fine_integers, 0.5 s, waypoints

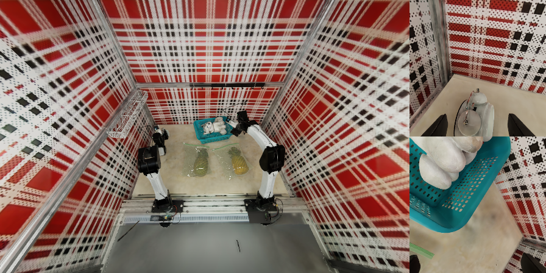R 531 -207 197, 66 1 -75, 64 -53 55, 94. L 541 434 146, 96 24 -15, 25 -96 9, 62. Camera -136 66 883, 64 -1 -77, -1 -100 0
53142,-20657,19660,23306,12923,8815,9398,54085,43367,14637,-22773,-3801,-19801,6209

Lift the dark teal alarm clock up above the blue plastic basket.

48393,-33288,17316,27988,5400,7641,9452,54085,43368,14637,-22770,-3816,-19831,6244
